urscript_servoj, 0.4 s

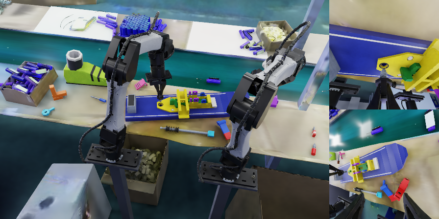R joints -29 81 72 -71 -35 -19, 281 -268 189, 41 43 -81, -2 -88 -48, 64. L joints -18 110 87 -78 10 -41, 290 96 88, -23 -10 -97, 40 -91 0, 9. Camera -579 -89 970, 66 12 -74, 19 -98 0
servoj([-0.5094, 1.4195, 1.2596, -1.2343, -0.6081, -0.3298]) # right
rq_move(81) # right
servoj([-0.3125, 1.9133, 1.5155, -1.3554, 0.1714, -0.7116]) # left
rq_move(231) # left

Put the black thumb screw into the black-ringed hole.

servoj([-0.3151, 1.9197, 1.5155, -1.3630, 0.1811, -0.7107]) # left
rq_move(255) # left
